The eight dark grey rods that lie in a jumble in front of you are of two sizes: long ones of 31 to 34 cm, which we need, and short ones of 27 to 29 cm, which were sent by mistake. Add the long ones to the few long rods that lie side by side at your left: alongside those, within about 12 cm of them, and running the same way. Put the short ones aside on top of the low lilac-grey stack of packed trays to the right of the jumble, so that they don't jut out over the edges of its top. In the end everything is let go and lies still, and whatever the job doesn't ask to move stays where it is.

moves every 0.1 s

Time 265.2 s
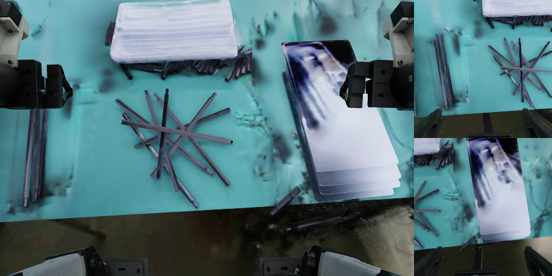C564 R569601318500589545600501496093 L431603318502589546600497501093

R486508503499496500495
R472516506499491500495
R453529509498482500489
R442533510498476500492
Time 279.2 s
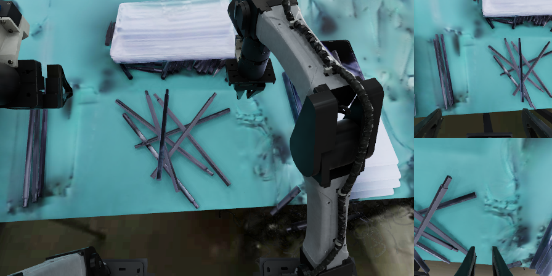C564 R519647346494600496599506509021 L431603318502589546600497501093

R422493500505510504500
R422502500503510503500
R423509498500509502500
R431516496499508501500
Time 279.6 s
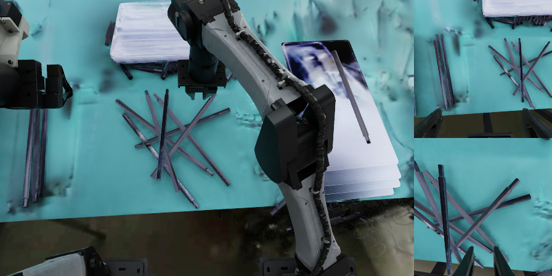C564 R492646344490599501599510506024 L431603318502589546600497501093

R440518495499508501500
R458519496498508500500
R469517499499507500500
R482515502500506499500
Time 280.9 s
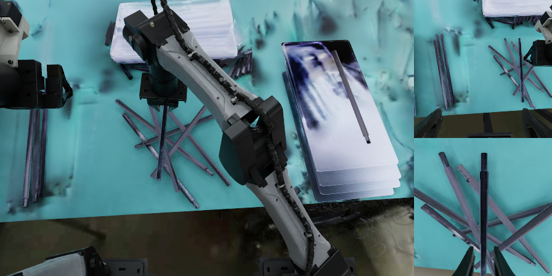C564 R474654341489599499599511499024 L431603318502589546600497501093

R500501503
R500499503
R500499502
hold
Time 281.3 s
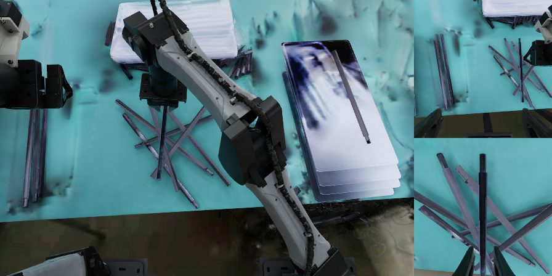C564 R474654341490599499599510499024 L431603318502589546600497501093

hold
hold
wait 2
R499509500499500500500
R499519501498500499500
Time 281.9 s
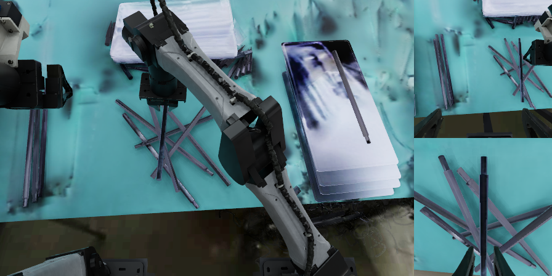C564 R474655342489599500599511499024 L431603318502589546600497501093

R499526500497500498500
R499528500496500498500
R499528499497500498500
R499527498497500498500
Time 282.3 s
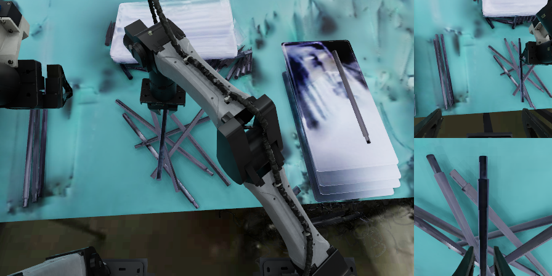C564 R473661342491600498600509499024 L431603318502589546600497501093

R499521498
R498515500
R499512499
R501511498
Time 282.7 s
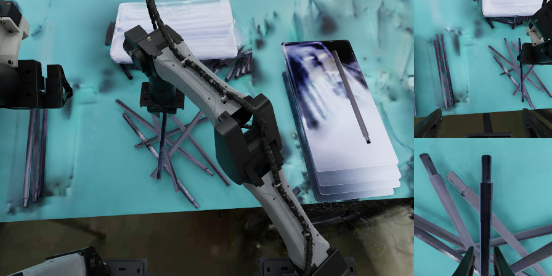C564 R472664343490600499600510499024 L431603318502589546600497501093

R502509497
R502507497
R502507497
R502507497
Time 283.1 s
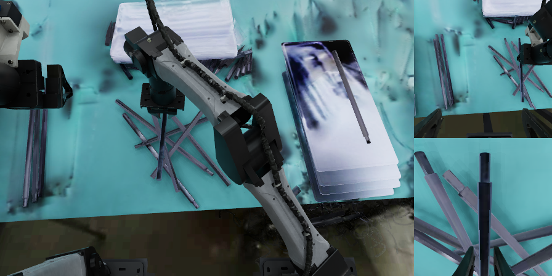C564 R473665342491600498600509499024 L431603318502589546600497501093

R502506497
R502506498
R501504498
hold
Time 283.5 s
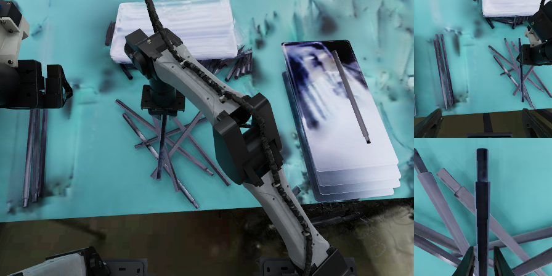C564 R473666342491600497600509499024 L431603318502589546600497501093

hold
hold
hold
R500500500500500500476
R500500500500500500476
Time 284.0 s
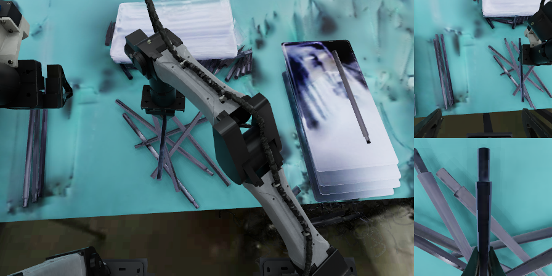C564 R473666342491600497600509499012 L431603318502589546600497501093

R500500500500500500489
R500500500500500500489
R500500500500500500489
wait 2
R500484500501500501490
R500468500502500502490
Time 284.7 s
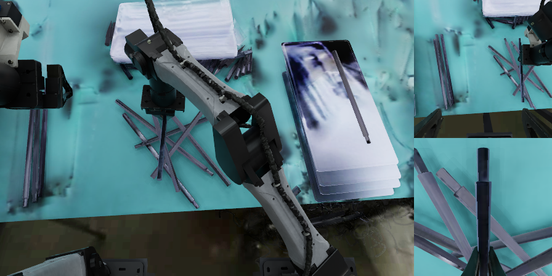C564 R473666342491600497600509499012 L431603318502589546600497501093

R509444501505500503490 L510515502497498500491
R518426503507499505490 L520529504494497500491
R547439504506499502490 L533550506488492500481
R571447509507498501490 L537557509485487500486
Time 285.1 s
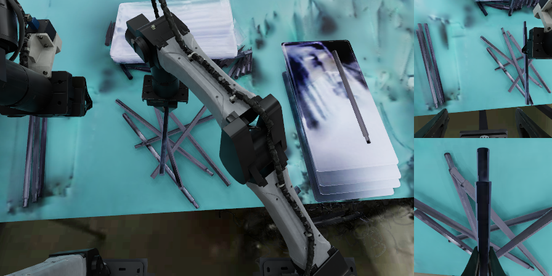C564 R479655342491600498600509499012 L440614318504593535600496500075

R589459515504498499490 L538563512482482500478
R589468523503496498490 L537568515479479500485
R584479524504493497490 L539569514477477500478
R583485515503491496490 L541568512477477499486
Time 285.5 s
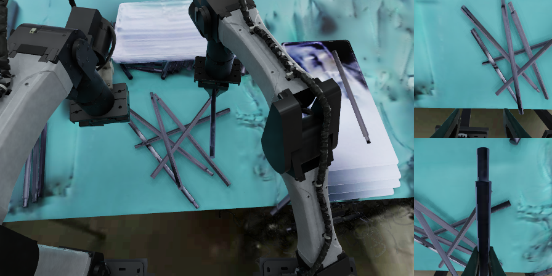C564 R508651350494600497600506497012 L455636321502599510599497514047

R583483510505490497490 L542560510481479499482
R584476514509490499490 L542552508484482498489
R584472517511490499490 L538536506489486497494
R584474519512490499490 L533523506493488497500
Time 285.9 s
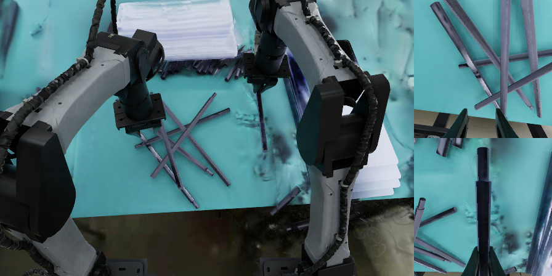C564 R535651354496600497600504500012 L467654324501600493596501527033

R583477518511490498490 L525511506496491497500
R583480516509490497490 L519505505498493498500
R584479516509490497490 L512502502498495499500
R584480518509490497490 L506501500498497500500
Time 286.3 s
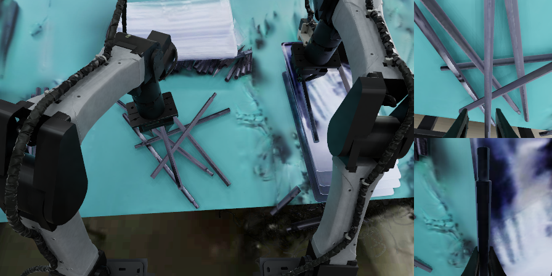C564 R563647361497600506600503503012 L472656326504600492595499532033

R576493515505491497490 L503500499498498500500
R568507509501491498490
R543518503499492499490
R523523500500493500490 L501500498
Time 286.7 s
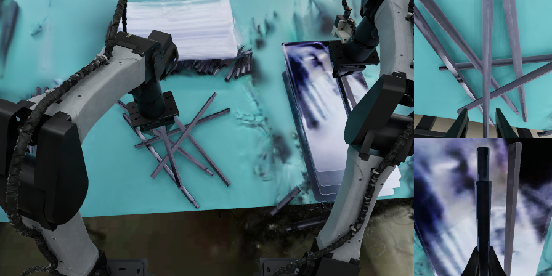C564 R584652365499600506600501506012 L473656326504600493594499533033

R507519500501494500490 L501500498
R501515504503495499490 L500500497
R502503509506496499490 L500500496
R501501508506497499490 L499500497
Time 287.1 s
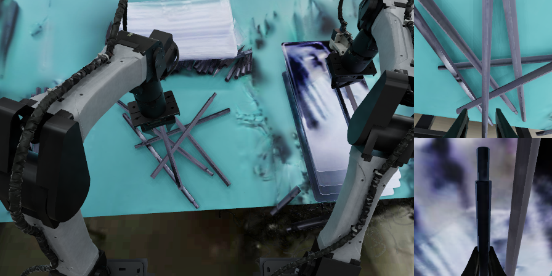C564 R585658363498600503600501507012 L473656326504600492594499534033

R501500508505497499490 L499500497
R501500508505497499490
R501499508505497499490
R501499508504497499490
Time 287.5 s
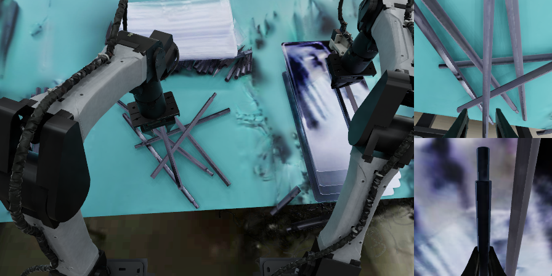C564 R585659363499600504600501508012 L473656326504600491594500534033

R501499508504497499490
R501499508504497499490
R501499508504497500490
R501499508504497500490
R501499508504497500514 L502510502498500499500
R501499508504497499509 L505520504496501499500
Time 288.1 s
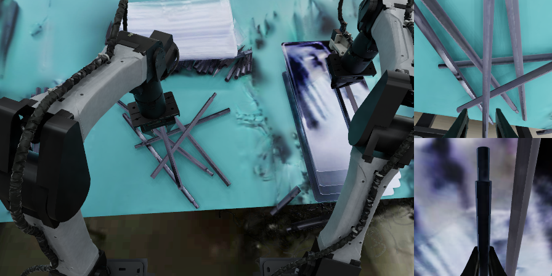C564 R585659363499600505600501508017 L473657326504599490594500534033

R501499508504497499507 L506527504494501498500
R501500507503498500500 L505529504495501498500
R501481507503498500505 L505522504498501497500
R501461506503498500505 L504518503
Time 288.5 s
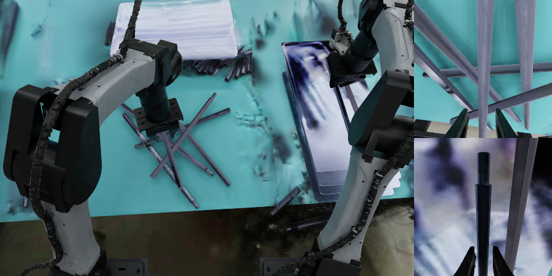C564 R586657365500600507600500509023 L475665326505599484594501534033

R500450505506498499515 L502516501
R497446496507499499513 L501516500
R495465487502499500507 L501512501
R495471488 L501508501
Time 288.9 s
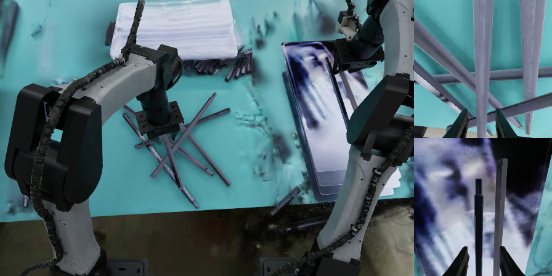C564 R587649367501599512599498510037 L475668326506599484594500534033

R496473491 L500506501
R497475492 L499505500
R497475493503500500500 L499505500
R497475494503500500500 L499505499
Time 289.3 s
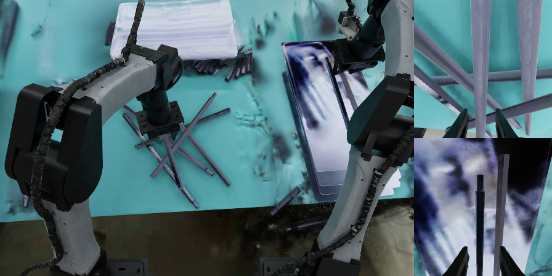C564 R586648366501599511599498510037 L475668326506599485594499534033

R497477495503500500500 L500505499
R498484497 L500504499
R499492500 L500502500
hold
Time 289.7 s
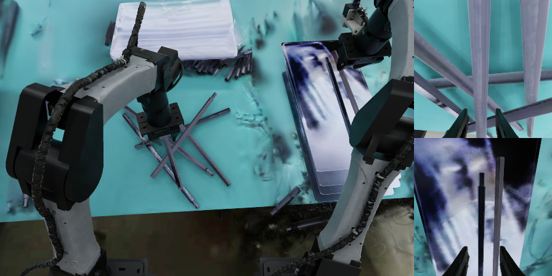C564 R586642365501599514599497510037 L475669326506599484595499533033

R500502501
R500504501
R500504501
R500504501
R501504501
R501504501
R500504501
R500504501
R500504500
R500504500
R500504500
R500504500
R500504500
R500504500
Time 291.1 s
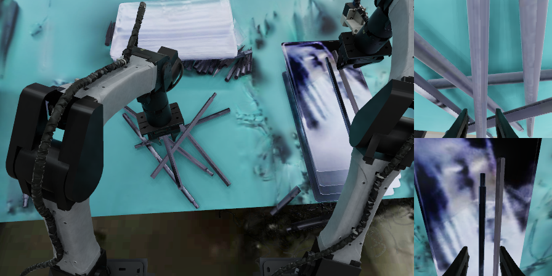C564 R586642365501599514599498510037 L475669326506599484595499533033

R500503500
R500502500
hold
hold
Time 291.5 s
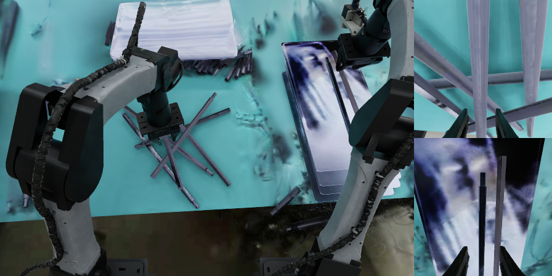C564 R586643365500599513599498510037 L475669326506599484595499533033

hold
hold
hold
hold
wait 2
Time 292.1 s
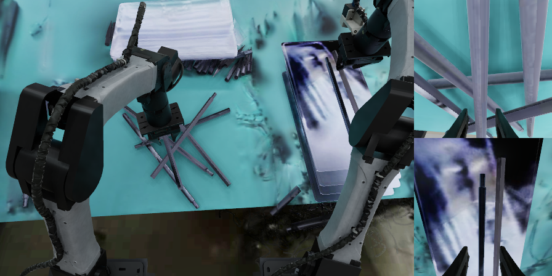C564 R586642365501599514599498510037 L475669326506599484595499533033

R482501496500502500500 L500500500499500500467
R464502492500505500500 L500500500499500500467
R439503485499510500500 L500500500499500500487
R424491486502514499500 L500500501500500500490
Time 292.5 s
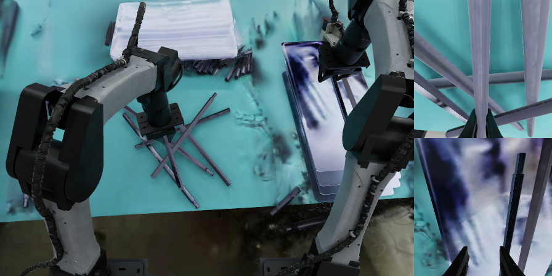C564 R572649360498600505600501509037 L475669326506599484595499533012

R421483488505520498500 L493487498500500500490
R423484488505525498500 L485475496500500500490
R427490485503529498500 L466460493501501501490
R428495482501532499500 L448446492
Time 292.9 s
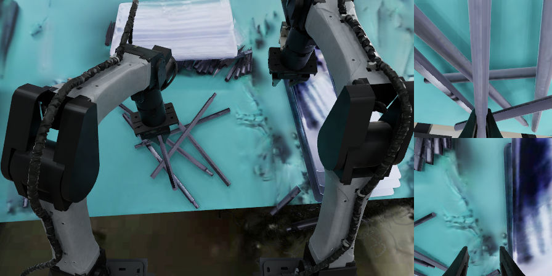C564 R543647355500600505600501494037 L470666324506598481594501533012

R428496480500533499500 L431454498506503501490
R427495479500533499500 L422470502508506501490
R427497480500533500500 L418490504509509503490
R428500480499532500500 L417502502509511505490
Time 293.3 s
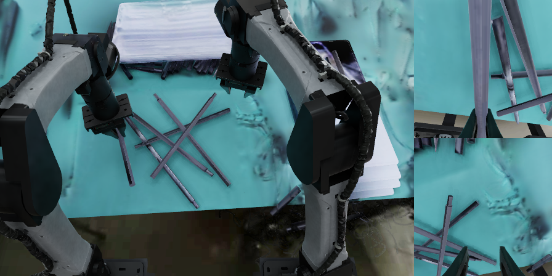C564 R515646348499600505596502471037 L446658323508599485594498535012

R435513482498529499500 L418504507511513505490
R442524483497526499500 L418501513514513505490
R460528486496521498500 L417498517515513505490
R471525492499517499500 L416499516514513506490
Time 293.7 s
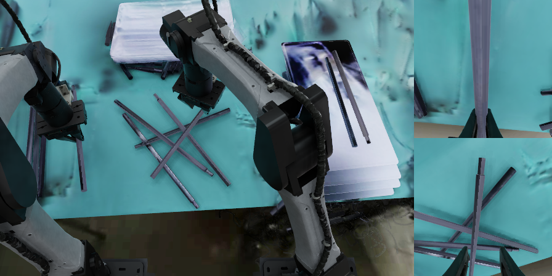C564 R495654340501600500589500454037 L420661323506599492595497531012

R483517499501513500500 L428509515512513506490
R490512503502510500500 L438519517510512506490
R496509501501507499500 L460526516508510505490
R500509500500505499500 L475528515507508504490
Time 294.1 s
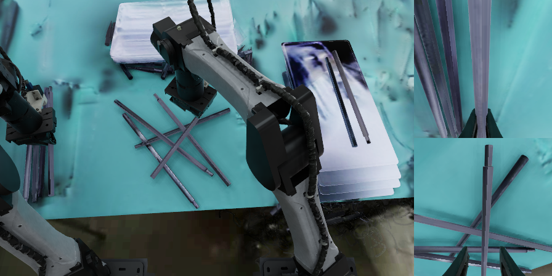C564 R491656341499600502585501447037 L403668324504600497597497524012

R502506500500503498500 L487523512506506504490
R502505499 L491520509505504504490
R503505499 L492516508504502504490
R503505499 L492512508504501503490
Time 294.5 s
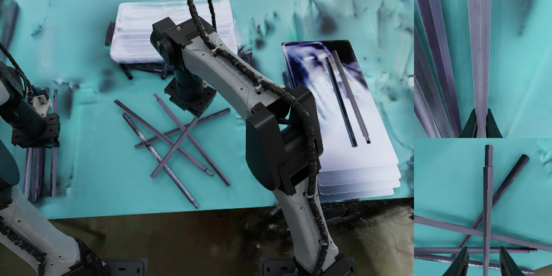C564 R491656341499600502584502446037 L402674325503600498598497521012

R503504499 L493508507504501503490
R503504499 L493504506503501503490
R503503499 L494502504503501503490
R503502499 L494501504503500503490
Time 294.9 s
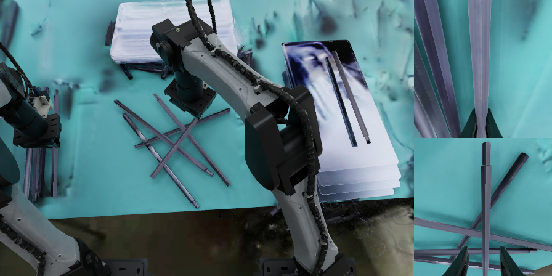C564 R491657340500600501583501445037 L402675325503600499598498520012

R502501500 L494501504503500503490
L494501503502500503490
L495501503502500502490
L495501503502500502490
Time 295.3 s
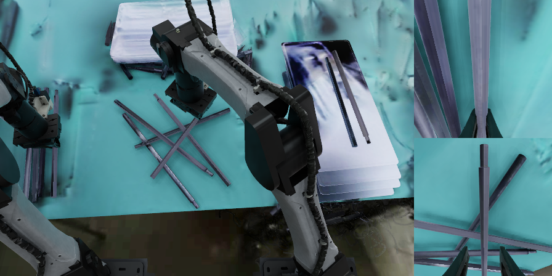C564 R492658340501600502583500445037 L402675325503600499598498520012

L494501503502500503490
R500509501 L494501504502500503514
R501519501 L495501503502500502510
R501525501 L496501503502500502508
R500524502 L496501502
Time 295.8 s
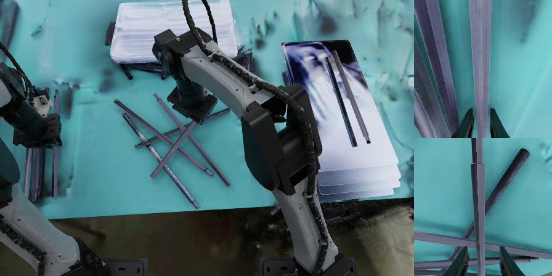C564 R493664339503600500583498445037 L402675326502600500598498520021

R498518506503500502500 L496482502502500502505
R498516506503500502500 L497463501502500502505
R498511506 L497450502502500501515
R498508506 L497439502502500502513
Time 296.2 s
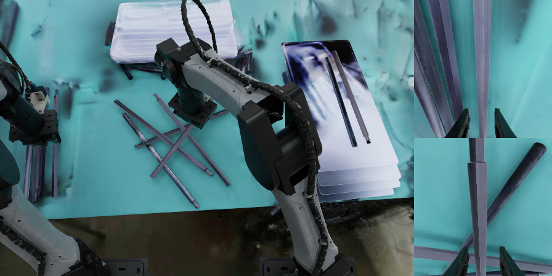C564 R492669340502600501583499445037 L401670327502600500598498520034

R499505505 L498450500502500502507
R500503503 L500467495
R501502502 L502483492
R501501502 L501487494
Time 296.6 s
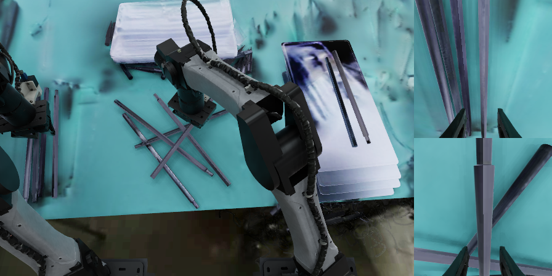C564 R492669340501600503583501445037 L401663327501600500598499520038

R502501501 L500487497
R501501501 L499487499
L499487500
L498488502503500501500
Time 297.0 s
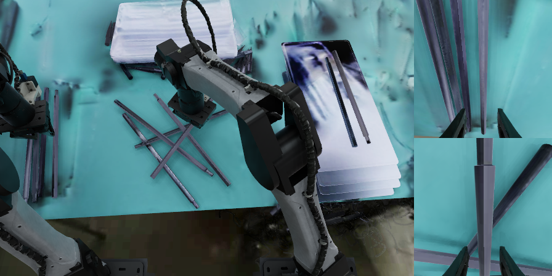C564 R492670341501600503583501445037 L401661326501600500598499520038

L498492502
L499497501
hold
L501502501
L501502501
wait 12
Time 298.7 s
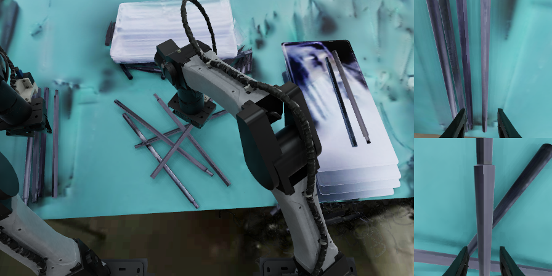C564 R492670340501600502583501445037 L400659326500600502598499520038

R500500500500500500462
R500500500500500500462
R500500500500500500484
R500500500500500500489
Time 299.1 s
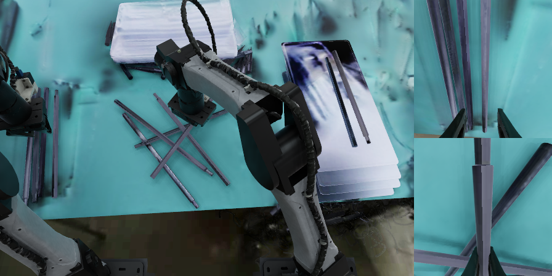C564 R492670340501600502583500445012 L400659326500600502598499520038

R500500500500500500489
R500500500500500500489
L517501498500497500500
L534501497500494500500
R500485500 L558500495500488500500
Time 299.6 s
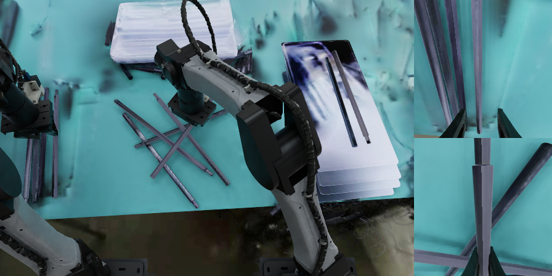C564 R492670340501600502583500445012 L406662326501600499598499522038

R500470500 L574492496503482500500
R505446501500498500490 L579487497505474501500
R511429500500496500490 L578488497506468501500
R537438501498492499490 L577492497506463501500
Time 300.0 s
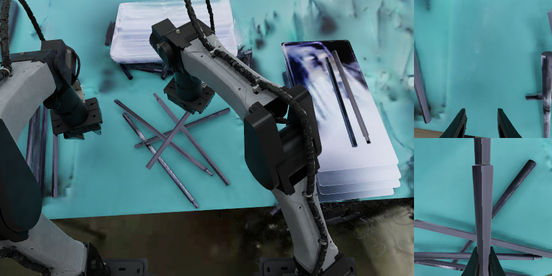C564 R491656344499600506585504447012 L434660326500600501593499536038

R562452503496489498490 L576495495504461501500
R583472504495485497490 L575495495504460501500
R587478507497481499490 L574494495504460501500
R582480507499476501490 L566497496504464502500
